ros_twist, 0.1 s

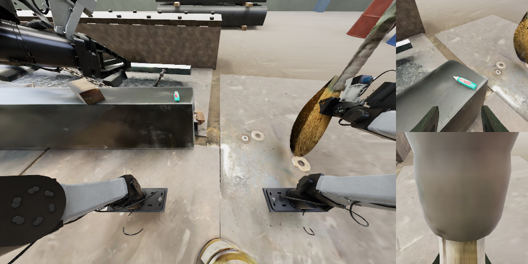R 351 -497 285, 89 -26 -37, -28 -96 0, 26. L 278 271 480, 64 -65 -42, -71 -71 2, 49. Camera -47 69 602, 60 0 -80, 0 -100 0

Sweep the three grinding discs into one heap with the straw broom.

right_twist: {linear: {x: -0.067, y: -0.067, z: 0.001}, angular: {x: 0.01, y: -0.01, z: -0.04}}
right_gripper: {position: 0.000}
left_twist: {linear: {x: 0.000, y: 0.000, z: 0.000}, angular: {x: 0.00, y: 0.00, z: 0.00}}
left_gripper: {position: 0.048}
